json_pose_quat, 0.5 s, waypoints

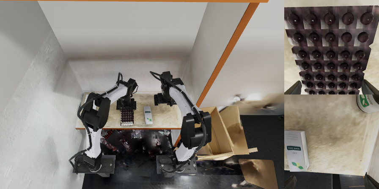R 325 -163 510, 18 1 -98, 8 -100 1, 91. L 332 73 411, -3 1 -100, 4 -100 -1, 78. Camera -159 -25 1310, 57 0 -82, 1 -100 1
{"right": {"position": [0.325, -0.163, 0.510], "rotation": [0.001, -0.995, -0.042, -0.093], "gripper": 0.091}, "left": {"position": [0.332, 0.073, 0.411], "rotation": [0.007, -1.000, -0.022, 0.015], "gripper": 0.078}}

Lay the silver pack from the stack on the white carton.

{"right": {"position": [0.315, -0.134, 0.504], "rotation": [0.002, -0.996, -0.043, -0.083], "gripper": 0.092}, "left": {"position": [0.331, 0.112, 0.455], "rotation": [0.006, -1.000, -0.024, 0.014], "gripper": 0.069}}
